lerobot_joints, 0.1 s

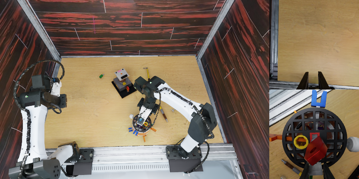R joints 42 96 83 -82 -15 -111, 180 -87 155, -24 13 -96, 48 88 0, 22. L joints 11 64 72 -75 3 7, 230 343 230, 37 3 -93, 7 -100 0, 19. Camera -108 -8 936, 50 -3 -86, -3 -100 1
{"right_j1.pos": 42.0, "right_j2.pos": 96.0, "right_j3.pos": 83.2, "right_j4.pos": -82.0, "right_j5.pos": -15.2, "right_j6.pos": -110.6, "right_grip.pos": 24, "left_j1.pos": 11.5, "left_j2.pos": 64.3, "left_j3.pos": 71.6, "left_j4.pos": -75.2, "left_j5.pos": 3.0, "left_j6.pos": 6.5, "left_grip.pos": 20}

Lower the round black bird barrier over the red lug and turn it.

{"right_j1.pos": 42.4, "right_j2.pos": 96.1, "right_j3.pos": 83.3, "right_j4.pos": -82.7, "right_j5.pos": -14.0, "right_j6.pos": -110.5, "right_grip.pos": 23, "left_j1.pos": 11.5, "left_j2.pos": 64.3, "left_j3.pos": 71.6, "left_j4.pos": -75.2, "left_j5.pos": 3.0, "left_j6.pos": 6.5, "left_grip.pos": 21}
